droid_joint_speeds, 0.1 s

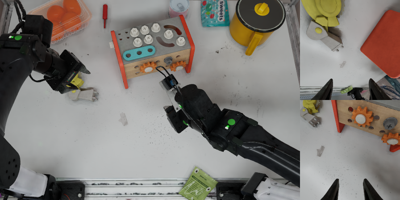R joints 48 73 49 -27 7 7, 248 -62 149, 50 40 -77, 62 -79 -1, 38. L joints -4 96 81 -66 24 -49, 330 212 155, 8 -42 -90, 67 -65 36, 56. Camera 12 10 876, 33 -1 -94, 0 -100 1

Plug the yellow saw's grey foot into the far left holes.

[0.00, 0.00, 0.00, 0.00, 0.00, 0.00, 0.59, 0.21, -0.04, -0.49, 0.34, 0.05, -1.24, 0.40]
